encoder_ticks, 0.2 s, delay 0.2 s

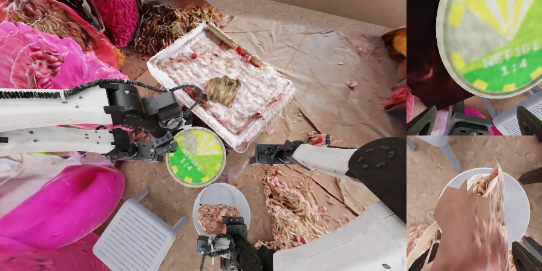R joints 145 108 67 -40 15 58, -274 -65 375, 1 30 -95, 100 -7 -1, 82. L joints -67 64 35 -56 10 -5, 38 144 401, -13 -14 -98, -87 -45 18, 94. Camera -82 1 896, 27 2 -96, 3 -100 -2
3699,3271,2809,1596,2215,2710,82,1282,2775,2444,1409,2160,1986,94

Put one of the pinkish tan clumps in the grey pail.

3700,3482,2735,1876,2215,2723,72,1282,2775,2444,1409,2160,1986,94
